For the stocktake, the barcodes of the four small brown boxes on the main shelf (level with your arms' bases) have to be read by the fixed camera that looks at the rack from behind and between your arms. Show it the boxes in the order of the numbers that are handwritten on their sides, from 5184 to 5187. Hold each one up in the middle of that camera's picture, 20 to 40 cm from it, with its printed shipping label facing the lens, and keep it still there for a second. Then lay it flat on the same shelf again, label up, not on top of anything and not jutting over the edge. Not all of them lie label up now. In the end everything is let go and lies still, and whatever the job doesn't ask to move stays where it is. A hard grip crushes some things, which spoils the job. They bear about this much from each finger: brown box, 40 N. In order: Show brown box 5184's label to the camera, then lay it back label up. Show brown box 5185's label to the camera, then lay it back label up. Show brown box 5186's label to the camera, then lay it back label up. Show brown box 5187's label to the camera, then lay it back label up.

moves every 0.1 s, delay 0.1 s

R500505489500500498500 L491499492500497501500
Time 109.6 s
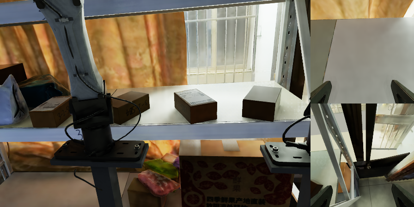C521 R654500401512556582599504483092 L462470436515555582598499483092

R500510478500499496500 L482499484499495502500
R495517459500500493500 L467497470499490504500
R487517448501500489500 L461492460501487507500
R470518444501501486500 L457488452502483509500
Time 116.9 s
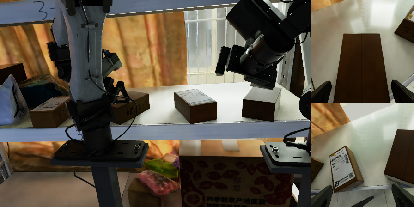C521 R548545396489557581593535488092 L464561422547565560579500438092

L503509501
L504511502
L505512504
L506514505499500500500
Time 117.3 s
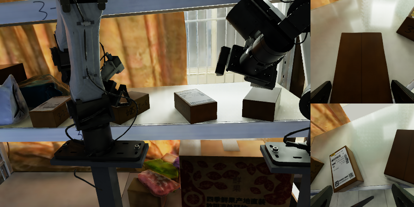C521 R548545396489557581593535488092 L466564423547564560578500438092

L506515506499500500500
L503511503
L501506500
L500502499
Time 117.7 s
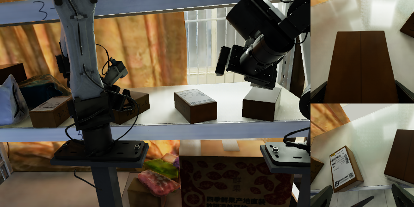C521 R548545396489557581593535488092 L467567425547565559578500438092

hold
hold
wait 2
L500500500500501500495
L500500500500501500495
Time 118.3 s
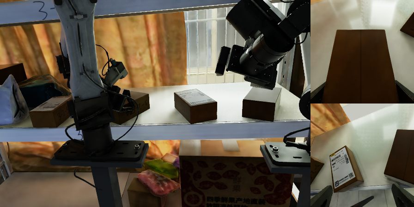C521 R548545396489557581593535488092 L467568425547565559579499438089

L500500501501501500493
L500499501501500500493
L500499500501500500493
L500499500500500500493
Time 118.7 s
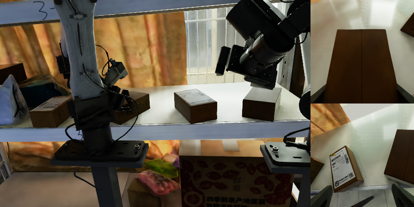C521 R548545396489557581593535488092 L467568425547565559579499438081

L500499500500501500493
L500499500500500500493
L500499500501500500493
L500499500501500500495
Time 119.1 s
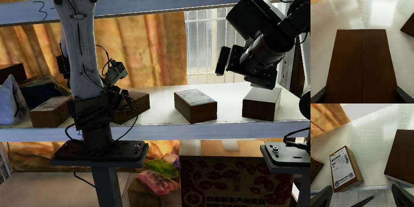C521 R548545396489557581593535488092 L467568425547565559579499438078

L500499500500500500495
R494499503502503505500 L500489501500500499506
R487499506503506511500 L501478502500499498500
R478500510505511518500 L510467507496495486500
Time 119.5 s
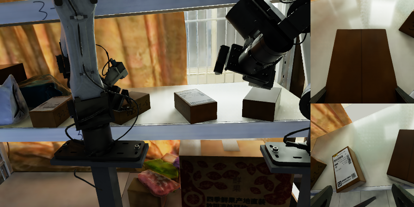C521 R543543398485553583589544489092 L468566422549567556579494439078

R474501513506514522500 L519458515493490476500
R468499514508516527500 L531457518488488465500
R466497514509517530500 L539460516483488458500
R465496512509517531500 L540464514479489456500
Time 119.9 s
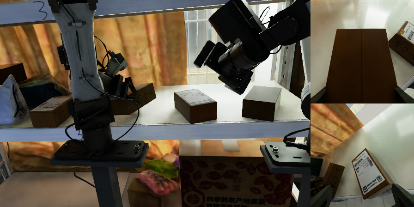C521 R529541402478540589572568487092 L476559425559559555579470447078

R467497511508517532500 L539465512475490455500
R467496510508517532500 L537465509472492456500
R467494510509516533500 L536466507470494457500
R465492509509515535500 L534468505468496460500
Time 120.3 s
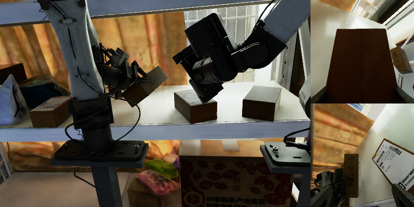C521 R513542405478522595536592487092 L488549429577539551560429464078

R464492509508515535500 L532471502466498461500
R467497507507513532500 L529476500466499466500
R470499506506512530500 L528482498465500470500
R476501504505509524500 L526492496468501477500
